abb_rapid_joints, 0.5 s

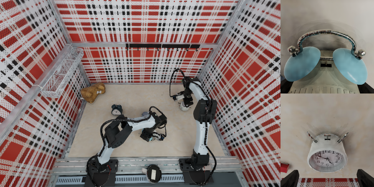R joints -1 134 125 -81 10 -92, 454 -340 86, -1 -17 -99, 100 1 -1, 92. L joints -60 117 85 -63 -9 59, 202 7 33, 8 15 -98, -87 49 0, 91. Camera -123 76 888, 64 -2 -77, -2 -100 2
T_ROB_R: MoveAbsJ [-1.4,134.2,124.9,-81.0,9.7,-91.6], vmax, fine, tool0;
T_ROB_R: g_MoveTo 92.0;
T_ROB_L: MoveAbsJ [-59.7,117.0,85.3,-63.5,-9.0,59.2], vmax, fine, tool0;
T_ROB_L: g_MoveTo 91.3;

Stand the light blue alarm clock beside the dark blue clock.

T_ROB_R: g_MoveTo 92.2;
T_ROB_L: MoveAbsJ [-59.0,117.2,84.3,-62.5,-9.1,59.1], vmax, fine, tool0;
T_ROB_L: g_MoveTo 51.9;
